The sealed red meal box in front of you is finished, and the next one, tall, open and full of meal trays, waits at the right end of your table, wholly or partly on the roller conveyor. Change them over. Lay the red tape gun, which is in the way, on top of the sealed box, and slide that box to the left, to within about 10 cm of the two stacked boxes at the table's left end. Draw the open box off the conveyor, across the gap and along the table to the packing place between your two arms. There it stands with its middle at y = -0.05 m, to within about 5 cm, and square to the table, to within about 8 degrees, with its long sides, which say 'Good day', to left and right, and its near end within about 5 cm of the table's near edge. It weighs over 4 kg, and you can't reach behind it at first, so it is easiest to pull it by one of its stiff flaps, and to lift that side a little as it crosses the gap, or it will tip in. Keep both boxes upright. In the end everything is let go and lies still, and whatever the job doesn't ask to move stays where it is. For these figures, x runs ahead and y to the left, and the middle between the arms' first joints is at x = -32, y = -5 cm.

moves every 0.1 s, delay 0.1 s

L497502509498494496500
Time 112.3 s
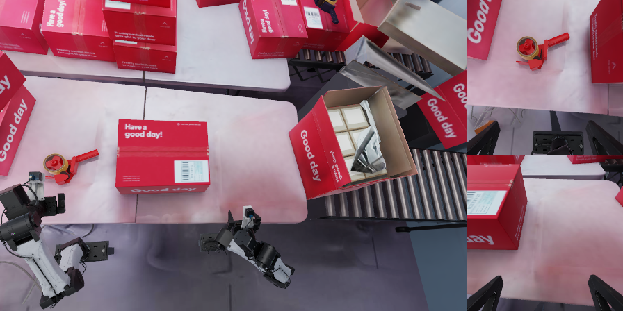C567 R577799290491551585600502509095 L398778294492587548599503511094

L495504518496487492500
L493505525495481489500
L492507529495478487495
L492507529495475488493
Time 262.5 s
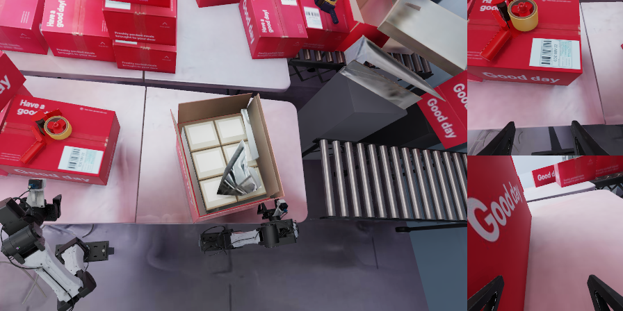C567 R623835312478518596596524518093 L401774293499575566600500501061

R425495494486490548500
R425495495486490548500
R428496496486490548500
R429495496487490548500
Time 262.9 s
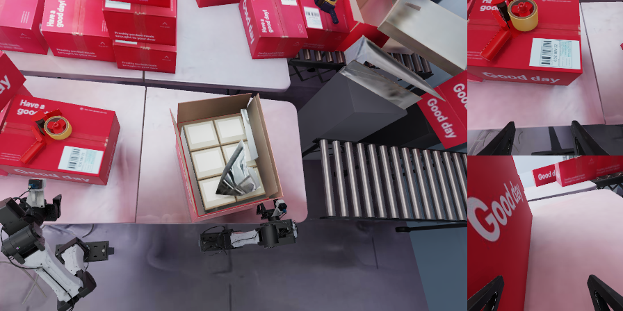C567 R622835312478519596596523518093 L401774293499575566600500501061

R426495495487490548500
R426495495487490548500
R427495495487490548500
R428495495486490548500
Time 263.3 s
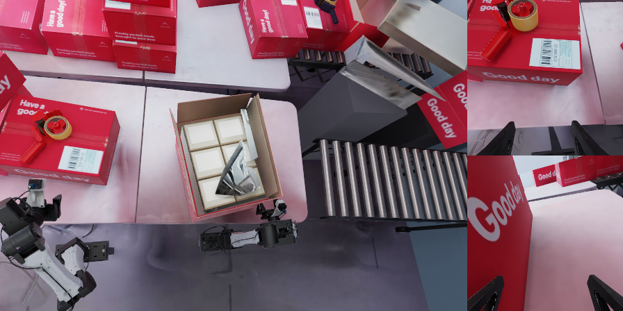C567 R621835312478518596596523518093 L401774293499575566600500501061

R428495495486490548500
R428495495486490548500
R426495494486489548500
R426495494486489548500
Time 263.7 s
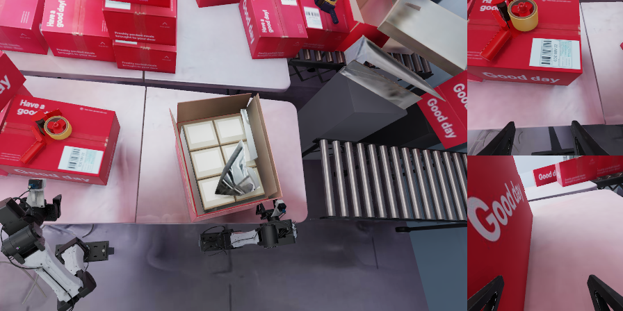C567 R621835312478518596596523518093 L401774293499575566600500501061

R427495495486489548500
R427495495486490548500
R428495495486490548500
R428495495486490548500
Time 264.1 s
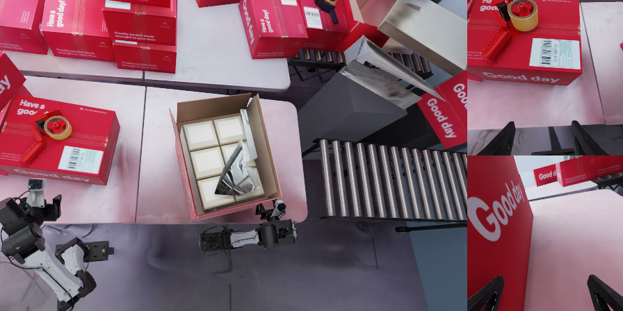C567 R621835311477519596596523518093 L401774293499575566600500501061

R427495494486489548500
R427495494487489548500
R427495494486490548500
R428495494486490548500
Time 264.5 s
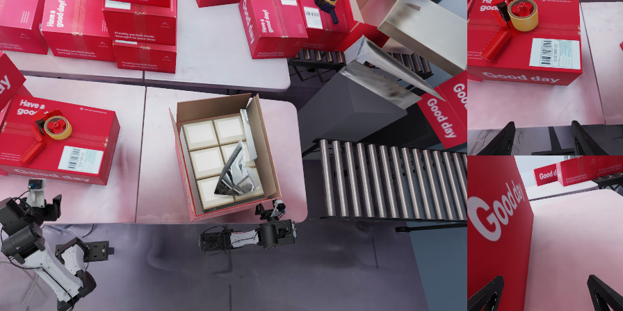C567 R620834311477519595596523519093 L401774293499575566600500501061

R428495495486490549500
R426495494486489548500
R427495494486489548500
R427495494486489548500
R427495494486489548500
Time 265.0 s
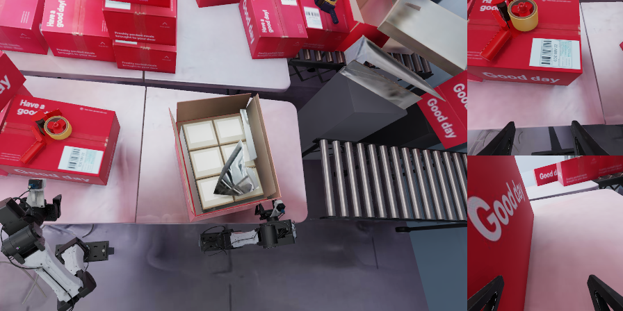C567 R620834311477519595596523519093 L401774293499575566600500501061

R427495494486490548500
R427495494486490548500
R427495494486489548500
R429495495486489548500
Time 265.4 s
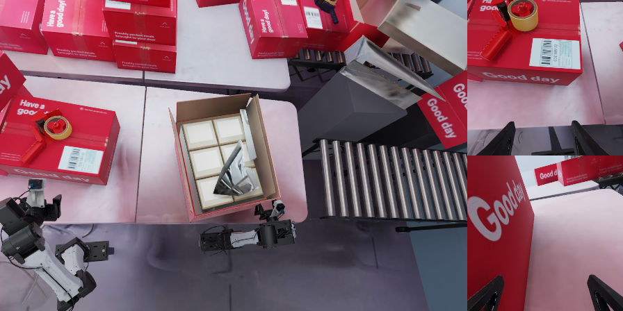C567 R619834311477519595596523519093 L401774293499575566600500501061

R427495494486489548500
R427495494486489548500
R427495494486489548500
R427494494486489548500
R427494494486489548500
R427495494486489548500
R427495494486489548500
R427495494486489548500
R427495494486489548500
R427495494486489548500
R427495494486489548500
R427495494486489548500
R427495494486489548500
R427495494486489548500
R500500500500500500500
hold
R496501500
R490497500499500509500
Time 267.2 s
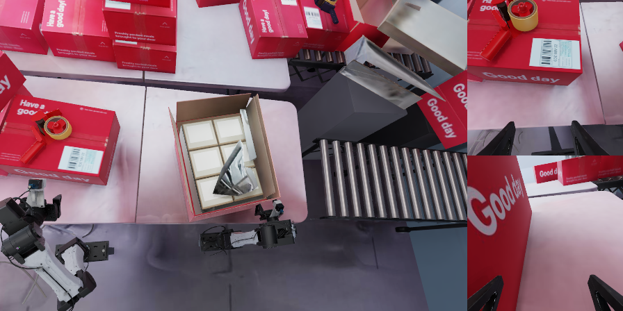C567 R621836311478521595597515519094 L401774293499575566600500501061

R487495500499500513500
R485494499499500515500
R483494499498500517500
R483494499498500517500
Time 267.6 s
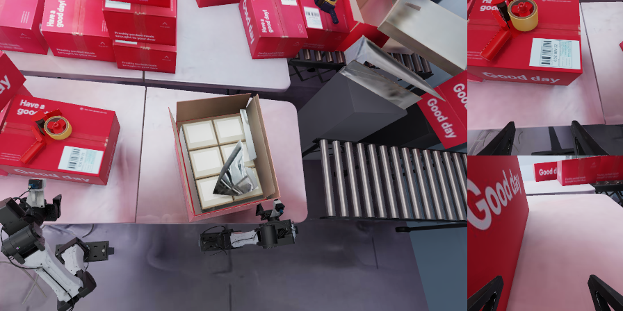C567 R622837311479521595598509519094 L401774293499575566600500501061

R483494499498500517500
R483493499499500518500
R482493499499500518500
R482493499499500518500
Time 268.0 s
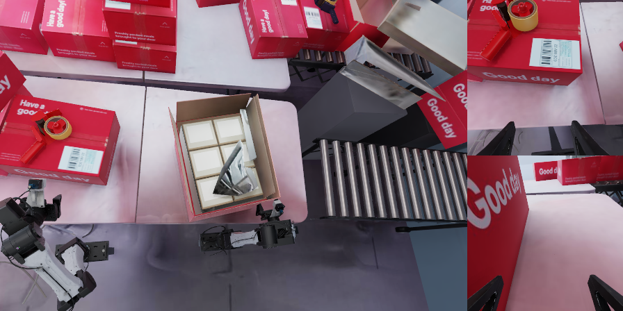C567 R622837311479522595598509519094 L401774293499575566600500501061

R481490499499502525500
R479486498499505532500
R478484498499507539500
R476481498500508543500
